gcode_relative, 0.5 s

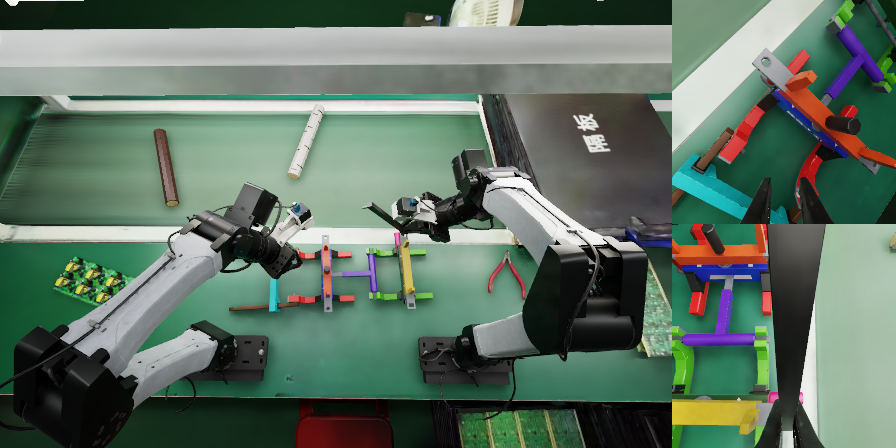R 267 -143 108, -3 67 -74, 100 4 0, 9. L 191 109 108, 4 -45 -89, -69 -66 30, 22. Camera 3 5 773, 38 2 -92, 1 -100 -2

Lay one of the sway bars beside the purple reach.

T1 G91 G1 X0.8 Y-1.6 Z-2.0 A-3.3 B0.1 C-0.6 S0.0
T2 G91 G1 X0.3 Y0.2 Z-0.1 A0.0 B0.0 C0.0 S22.3
